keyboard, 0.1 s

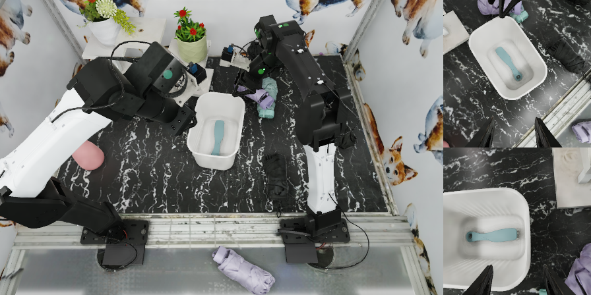R 39 648 568, -61 79 -2, 16 15 98, 54. L -90 515 360, 35 86 37, 71 1 -70, 42. Camera 835, -1 88 47, 100 1 0

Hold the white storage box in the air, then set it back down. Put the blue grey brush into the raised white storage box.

-
